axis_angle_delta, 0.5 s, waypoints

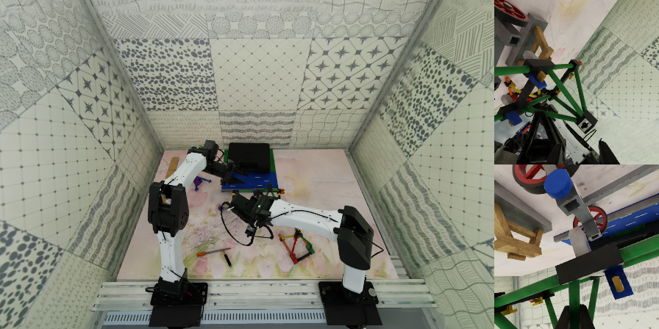R 298 -8 153, 70 -18 -69, 41 89 18, 8. L 384 68 208, -13 -92 -38, 59 -38 71, 29. Camera -99 53 877, 64 0 -77, -1 -100 -1

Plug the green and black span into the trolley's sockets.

right position: 0.3 0.6 -0.4; rotation: -0.64 -0.74 0.18 2.4; gripper: 0.0
left position: -0.1 -0.1 0.2; rotation: -0.31 0.95 0.00 1.6; gripper: 2.9
